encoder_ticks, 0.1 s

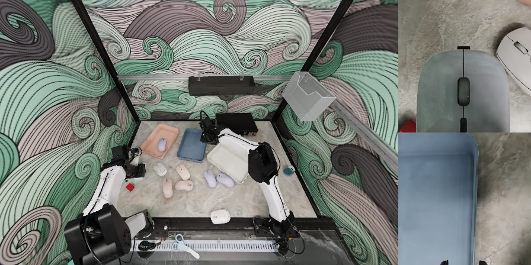R joints 38 134 115 -44 12 45, 469 5 97, 49 11 -86, -15 -97 -21, 23. L joints 23 70 45 -46 5 17, 242 387 108, 35 4 -94, 8 -100 -1, 55. Camera -60 56 796, 65 0 -76, 0 -100 0
2481,3572,3351,1552,2184,2562,23,2308,2848,2561,1528,2110,2240,55

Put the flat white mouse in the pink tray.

2431,3457,3234,1579,2105,2409,24,2281,2933,2662,1498,2105,2224,50
